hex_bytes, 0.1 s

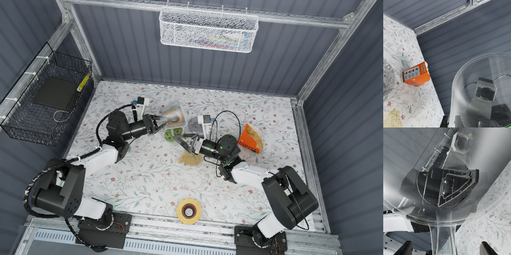R -27 704 405, -94 -10 33, 10 84 54, 62. L -74 703 480, 93 0 37, 15 -92 -36, 7. Camera 956, 2 84 54, 100 -3 0

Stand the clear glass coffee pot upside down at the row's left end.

8057FC8047FC8047FA580800800800800800800FFF
